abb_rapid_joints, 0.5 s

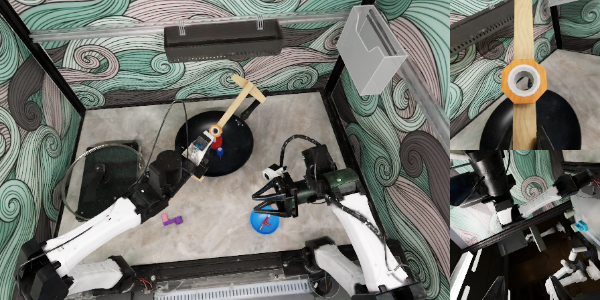R joints 9 55 57 -74 -85 44, 108 -117 329, -13 99 -8, -41 -13 -90, 38. L joints -49 74 55 5 -14 16, 309 4 308, 80 -57 -22, -61 -73 -33, 18. Camera -116 -31 968, 52 -2 -86, -9 -100 -3
T_ROB_R: MoveAbsJ [9.4,55.1,56.6,-73.8,-85.5,43.5], vmax, fine, tool0;
T_ROB_R: g_MoveTo 38.5;
T_ROB_L: MoveAbsJ [-49.5,73.8,55.4,5.4,-13.6,16.2], vmax, fine, tool0;
T_ROB_L: g_MoveTo 17.8;

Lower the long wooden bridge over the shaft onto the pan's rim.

T_ROB_R: g_MoveTo 38.2;
T_ROB_L: MoveAbsJ [-48.6,86.5,72.9,-15.2,-24.6,-5.6], vmax, fine, tool0;
T_ROB_L: g_MoveTo 0.0;
